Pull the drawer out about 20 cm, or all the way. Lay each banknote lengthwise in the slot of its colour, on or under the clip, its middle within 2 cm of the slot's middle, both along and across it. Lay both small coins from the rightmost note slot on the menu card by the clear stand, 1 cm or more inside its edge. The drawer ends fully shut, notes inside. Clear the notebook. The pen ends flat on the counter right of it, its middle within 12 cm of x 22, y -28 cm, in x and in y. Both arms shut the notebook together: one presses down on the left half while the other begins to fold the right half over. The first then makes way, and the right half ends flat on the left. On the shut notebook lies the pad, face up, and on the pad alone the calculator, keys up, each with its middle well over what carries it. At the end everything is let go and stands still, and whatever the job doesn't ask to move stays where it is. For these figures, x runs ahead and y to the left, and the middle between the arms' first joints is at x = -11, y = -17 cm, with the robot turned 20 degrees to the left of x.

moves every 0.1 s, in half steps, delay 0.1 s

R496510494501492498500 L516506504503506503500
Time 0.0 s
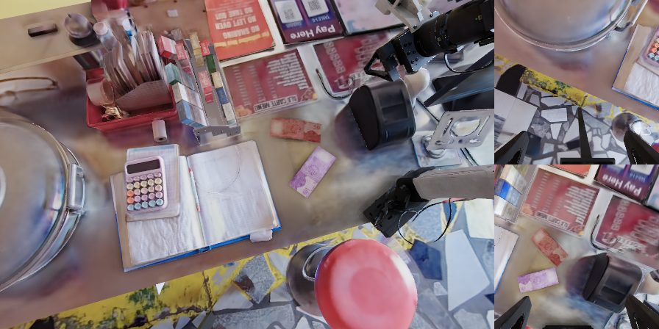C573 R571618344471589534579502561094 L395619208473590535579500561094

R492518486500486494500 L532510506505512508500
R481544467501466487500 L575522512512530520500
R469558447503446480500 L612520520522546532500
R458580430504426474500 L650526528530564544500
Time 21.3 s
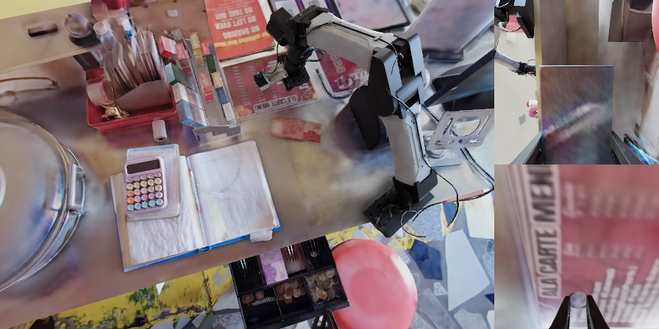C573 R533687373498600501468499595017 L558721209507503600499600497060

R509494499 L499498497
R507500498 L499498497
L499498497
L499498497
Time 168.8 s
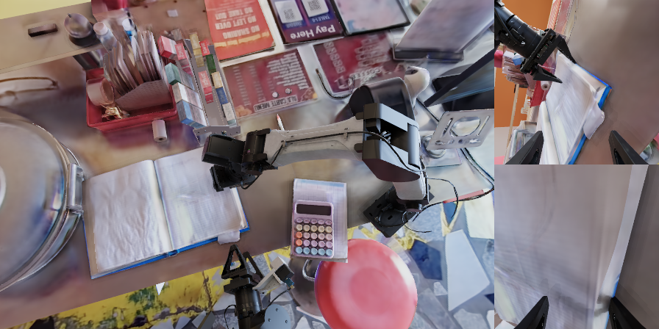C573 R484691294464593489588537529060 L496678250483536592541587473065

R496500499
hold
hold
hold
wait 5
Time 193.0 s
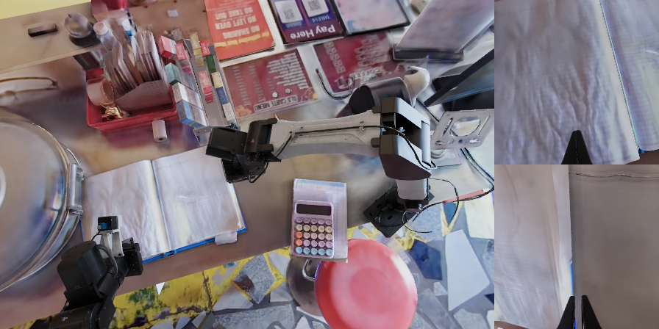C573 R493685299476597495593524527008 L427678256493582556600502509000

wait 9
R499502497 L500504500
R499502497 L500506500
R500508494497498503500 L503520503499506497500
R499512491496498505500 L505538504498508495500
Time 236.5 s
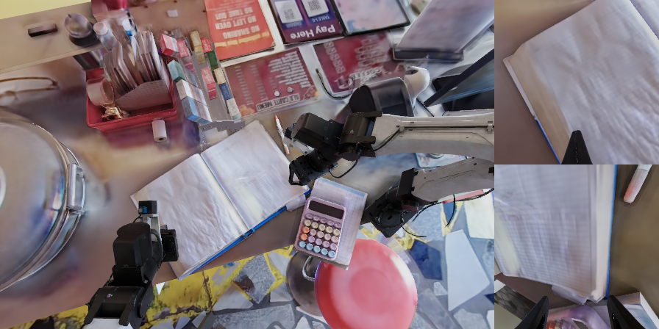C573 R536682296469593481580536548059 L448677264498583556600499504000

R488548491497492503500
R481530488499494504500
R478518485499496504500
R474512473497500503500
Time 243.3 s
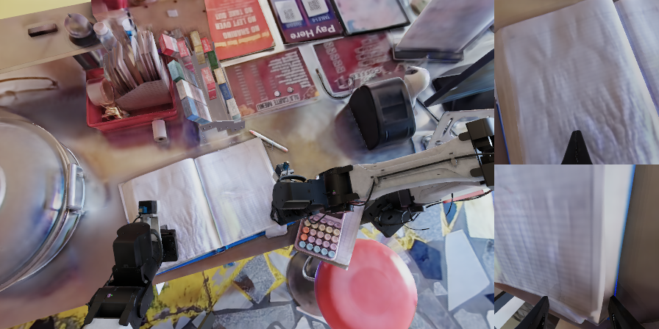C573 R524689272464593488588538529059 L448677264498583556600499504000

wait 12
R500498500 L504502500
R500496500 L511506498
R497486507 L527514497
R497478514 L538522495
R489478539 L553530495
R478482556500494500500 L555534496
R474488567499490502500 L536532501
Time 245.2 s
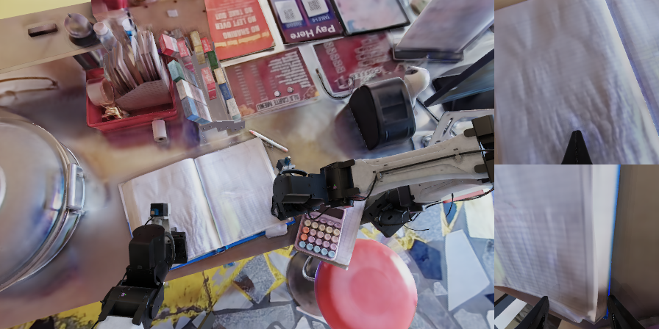C573 R524687277464593489589537526059 L455681262500584554600498502000

R475496565500486500500 L515532506504494501500
R481508555499482497500 L504526506506494502500
R480512546498482495500 L503522503506494502500
R482518523497484497500 L505526493
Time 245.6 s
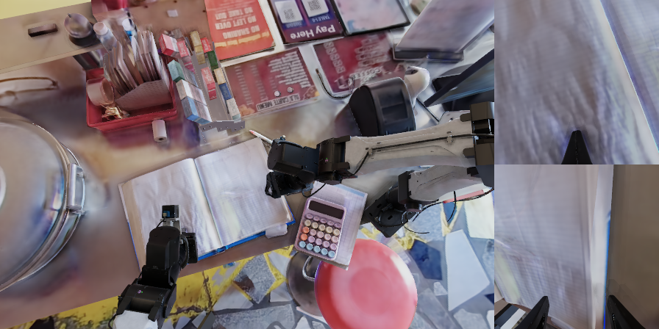C573 R520686290463592490589538526059 L458685263500583556600498503000

R484524502497486497500 L504530489
R485522488498488499500 L504530484495498502500
R480518486497490501500 L505530482492500503500
R477510487497492501500 L505528482490500503500
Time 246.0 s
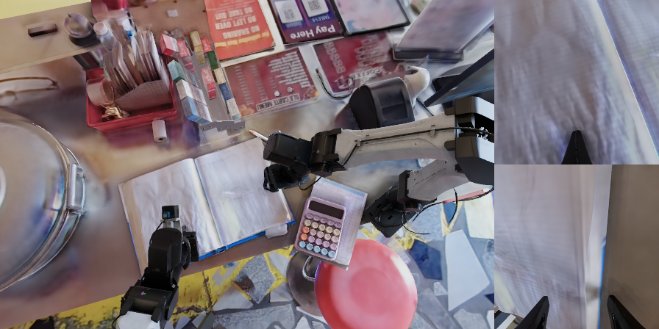C573 R519689293465593489589536529059 L458685264498580559600498505000

R480508486497492501500 L503528482489500502500
R481504488497494501500 L503528482489500500500
R483502489499494504500 L505530482489500500500
R483502489499494504500 L503528482489500500500
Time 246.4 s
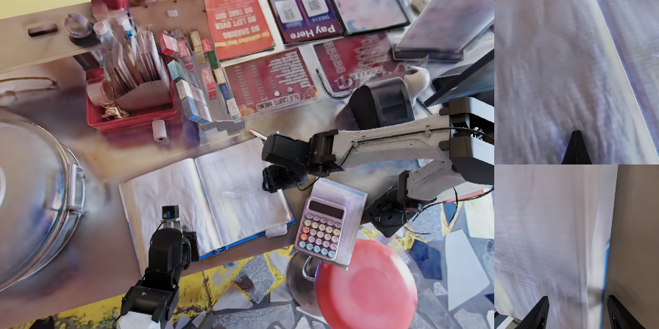C573 R519690293466593489589536529059 L458685264498580560600499505000

R483502489499494504500 L503528482489502502500
R487502490497494501500 L503528482489502502500
R490500494 L503528482489502502500
R494498498 L503528482489502502500
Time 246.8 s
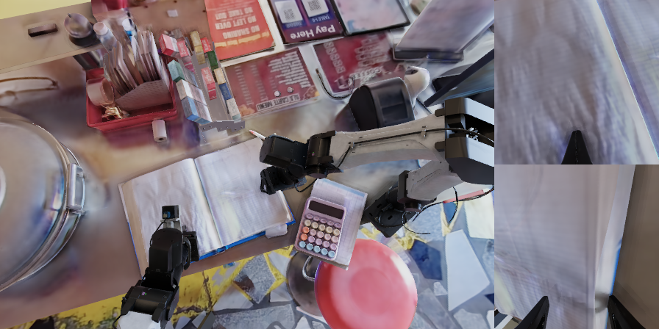C573 R517690292465593488588537530059 L458685264498580560600499505000

R494498498 L503528482489502502500
R494498498 L503528482489502502500
R494498498 L502528479489502502500
R494498498 L503528480489502502500
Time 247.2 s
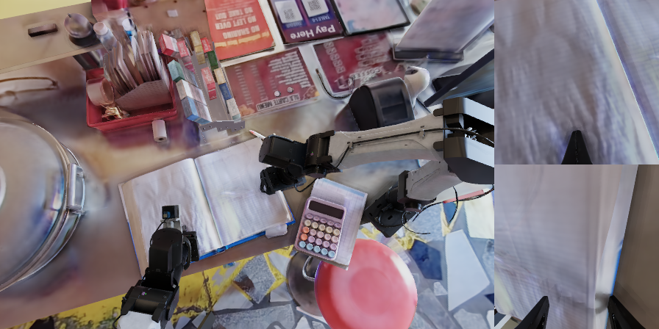C573 R517690292466593487588536531059 L458685264498580560600499505000

R496498499 L503528482489502502500
R496498499 L503528482489502502500
R496498499 L501528481489500502500
R496498499 L502528479489502502500
R496498499 L503528480489502502500
R496498499 L503528480489502502500
R496496499 L503528480489502502500
R494494498 L502528479489502502500
R493494497 L501528481489502502500
R485496494 L501528481489502502500
R479498492 L502528479489502502500
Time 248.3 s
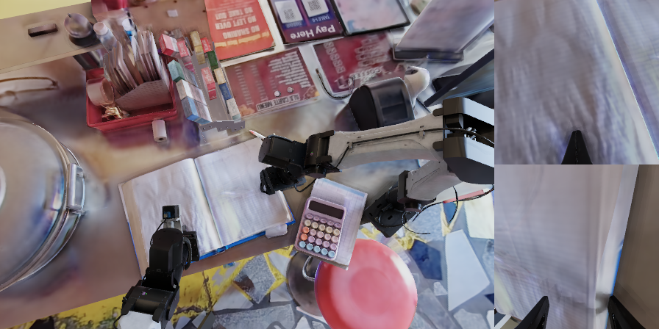C573 R517690292466593487588536531059 L458685264498580560600499505000

R474498490 L502528479489502502500
R468498488 L502528479489502502500
R466496487502500507500 L502528479489502502500
R466494489501500509500 L502528479489502502500
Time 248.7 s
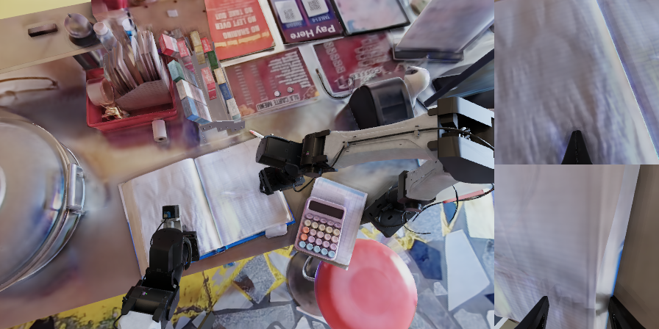C573 R517691292470594487589533531059 L458685264497580560600499505000

R468484490500500511500 L502528479489502502500
R468474490499500513500 L503528480489502500500
R469464490499500513500 L503528480489502500500
R469452490499500513500 L503528480489502500500
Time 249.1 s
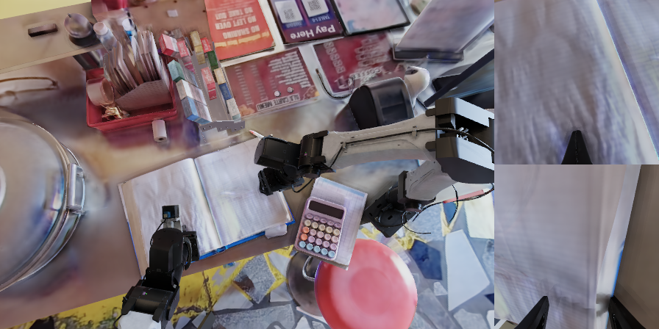C573 R517691292471595488589532532059 L458685264497580560600499506000

R469440490499500513500 L503528480487502499500
R468428490499500513500 L503528480487502499500
R466412489500500511500 L503528480487502499500
R464398488503500510500 L504528478487502499500
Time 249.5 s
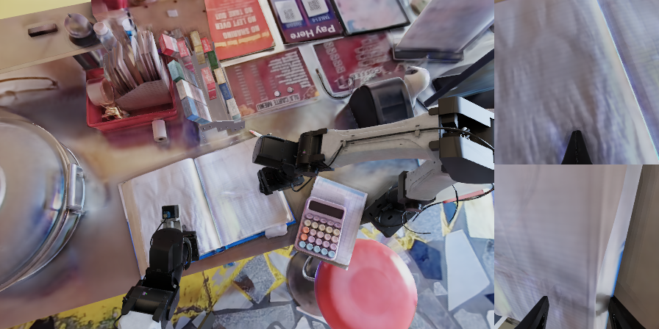C573 R517688291474596488590529532059 L458685264497580560600500506000

R458388486503500510500 L506528479487502499500
R452382486505500508500 L506528479487502499500
R444384483505500508500 L506528479487504499500
R440390483505502508500 L509528478488504498500
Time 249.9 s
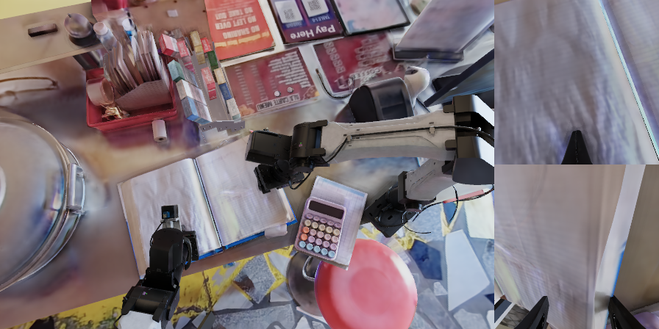C573 R515676291480597489592522533060 L457685264495579561600501507000

R438406482503502508500 L512528479487506495500
R439424481504502506500 L513528477487506495500
R437436480502502505500 L513528477487506495500
R435440479504502506500 L513528477487506495500
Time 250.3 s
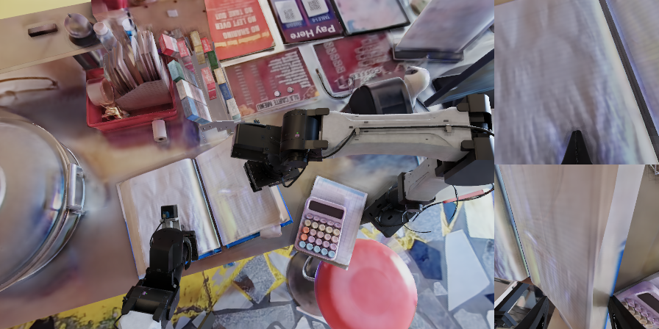C573 R510660289482598491592520534060 L457685264494579561600502508000

R431444478502502507500 L513528477487506495500
R430450477502502507500 L515528478487506495500
R430460477502502507500 L513528477487506495500
R431470478500504506500 L513528477487506495500
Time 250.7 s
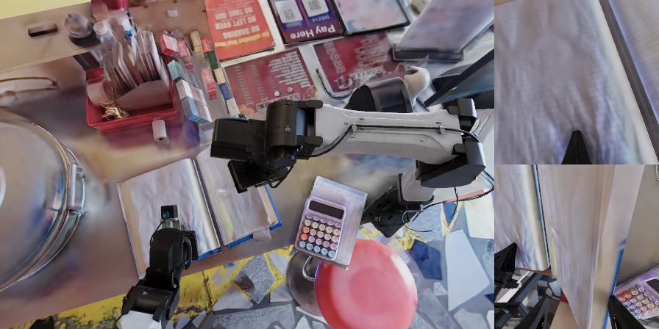C573 R501648286480598491591522534060 L457685264494579561600502508000

R435482479500504506500 L515528478487506495500
R441490479499504504500 L513528477487506495500
R470494488500506496500 L513528477487506495500
R486486497500508494500 L513528477487506495500
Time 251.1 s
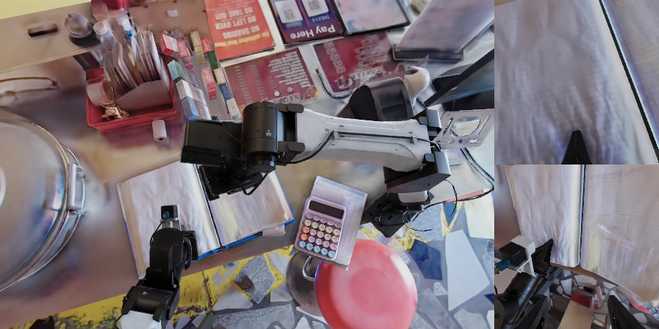C573 R485642280468594487587534535060 L457685264494579561600502507000

R507496503502508488500 L511528476486506497500
R521508506505506482500 L511528476486506497500
R533524509506506479500 L511528476486504497500
R536528512506506479500 L511528476486506497500
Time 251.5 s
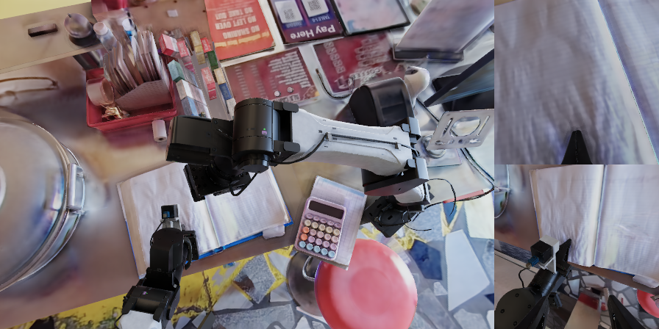C573 R480637279463592486585540534060 L457685265495579561600501507000

R536526512506506479500 L511528476486506497500
R534524513507506481500 L511528476486504497500
R533518515506506483500 L511528476486506497500
R527516513506506485500 L511528476486504497500
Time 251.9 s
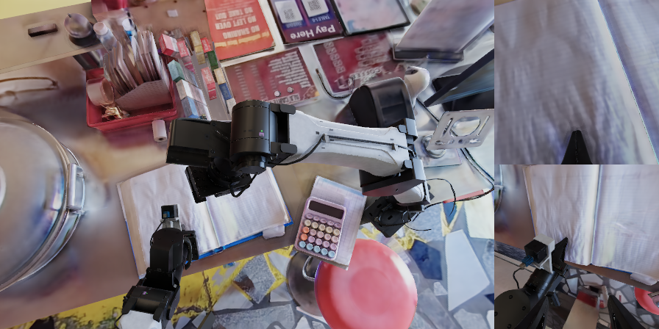C573 R481638278466593485587537533060 L457685265495579561600501507000

R523512513507506488500 L511528476486504497500
R515506510505504493500 L511528476486504497500
R508502507 L511528476486504497500
R502500505 L511528476486506497500
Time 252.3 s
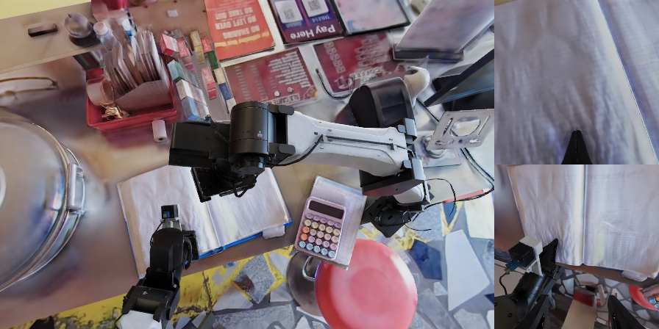C573 R484641279472595488590531532060 L457685265495579561600501507000

R499492502 L511528476486506497500
R497492501 L511528476486506497500
R497492501 L511528476486504497500
R498492499 L511528476486504497500
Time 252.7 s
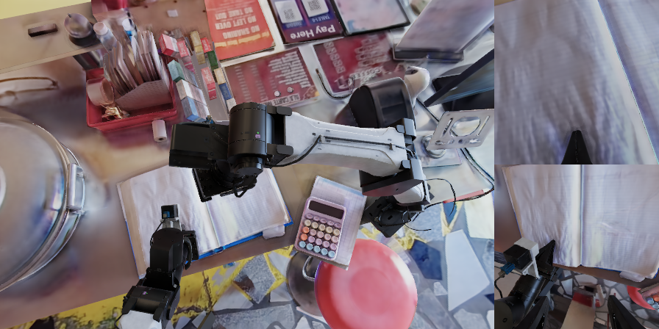C573 R485641280472595489590530532060 L457685265495579561600501507000

R498492499 L511528476486506497500
R498492499 L511528476486506497500
R497492501 L511528476486504497500
R497492501 L511528476486506497500
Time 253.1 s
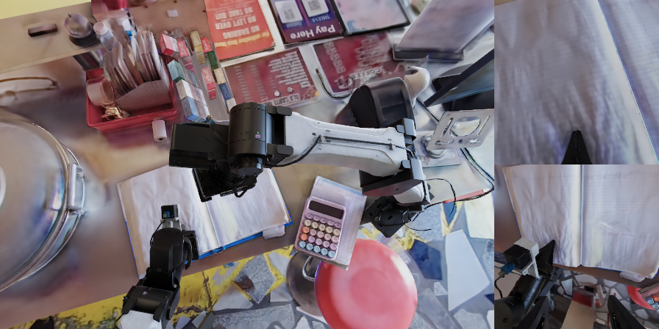C573 R485641280472595489590530532060 L457685265495579561600501507000

R498492499 L511528476486506497500
R498494499 L511528476486504497500
R498492499 L511528476486506497500
R498494499 L511528476486506497500
R498494499 L511528476486504497500
R498494499 L511528476486504497500
L511528476486504497500
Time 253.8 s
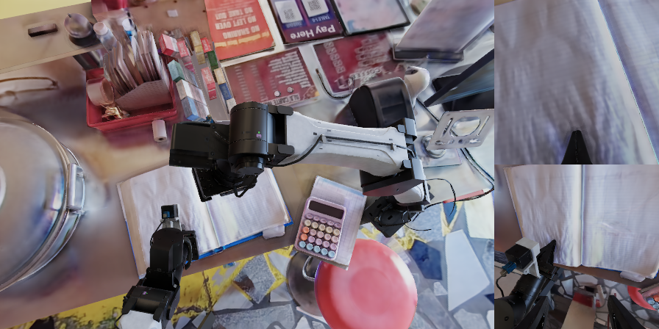C573 R485641280472595489590530532060 L457685265495579561600501507000

L511528476486504497500
L511528476486506497500
L511528476486506497500
L511528476486504497500
R507510503 L511520476486506497500
R514516508 L511512476486506497500
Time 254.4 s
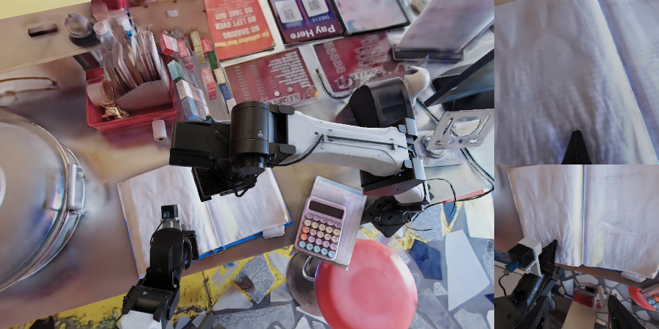C573 R484640280471595489589531532060 L457685265495579561600501507000

R536538518 L511486476486506497500
R547550527500500504500 L511460476486504497500
R561572541499500508500 L518430475489508500514
R560578549499498514500 L522404476496508505506
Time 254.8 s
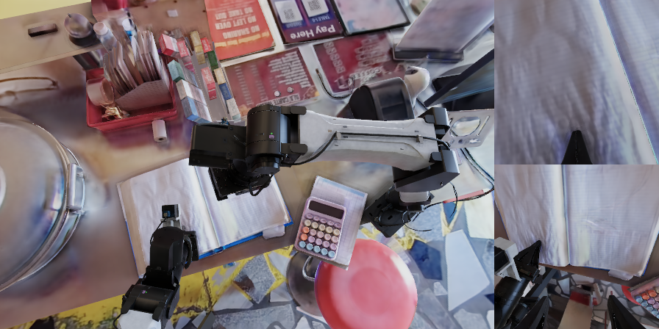C573 R494647282475596488591527531060 L458685262496582557600501506001

R558584550500496517500 L549394478514518525517
R556588550500494517500 L574390481531526542512
R557592548500494517500 L593402471542534559528
R561592547501492515500 L587418465544536569519
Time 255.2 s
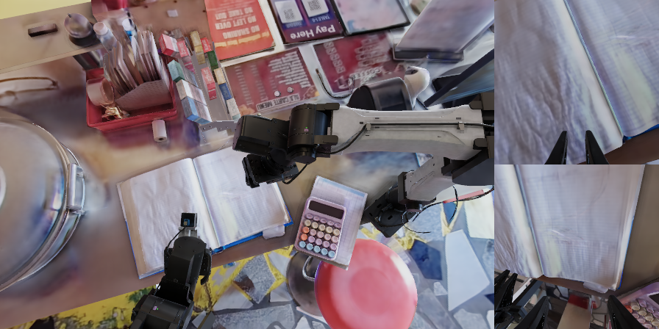C573 R509660290473596489591530529060 L470677255495583556599512492024

R543590538501492515500 L575426471549532573528
R526586527501492513500 L572422485554528570518
R496584511499492513500 L572428502555526564515
R478584500500492511500 L573444511552522559506
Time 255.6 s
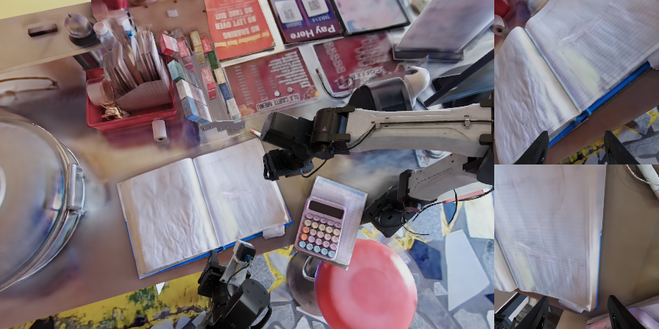C573 R519674297469594488590533528060 L488674246486570570584546470057

R469578497498492510500 L569470522547518555500
R472582494499494504500 L574480531547518550500
R482572491 L582482538547518544500
R487558490 L589478543548520538500
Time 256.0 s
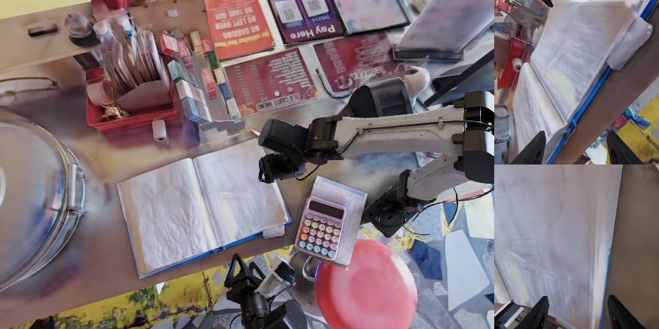C573 R515683297464593488588538530060 L500680244480555581558573464061

R492544488 L590468545545518528500
R496540488 L589458547543516521500
R504536489498498495500 L571446543539510511500
R509534488497498492500 L557442535535504505500
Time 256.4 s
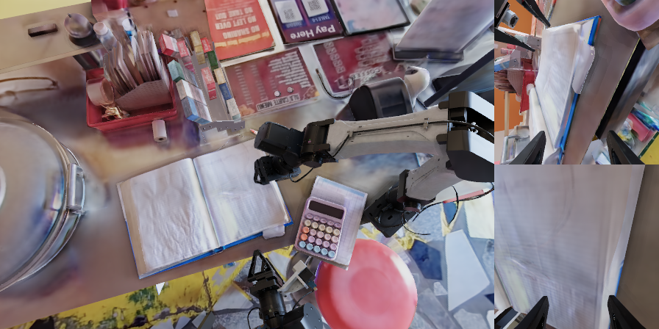C573 R512685297462592489586540531060 L511688247483542589534587465061

R511534489497498492500 L536438529529498498500
R513534490497498490500 L525438525524496492500
R513534490497498490500 L517440522519494490500
R514530491497498492500 L514446518517494489500
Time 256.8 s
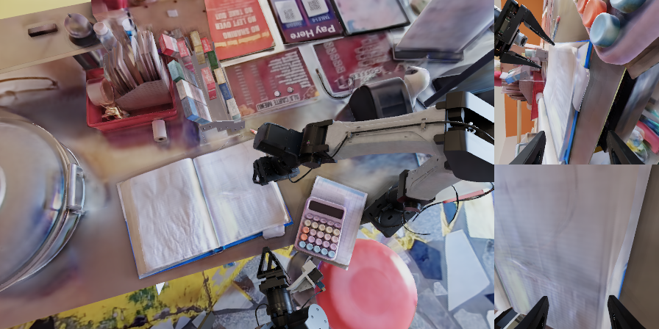C573 R512686297462592488586540531060 L515687249485536592528591470061

R513520494498500495500 L512448518515494489500
R513520494498500495500 L512448518515494489500
R513518494498500495500 L511454515515494489500
R513518494498500495500 L509462510512496492500
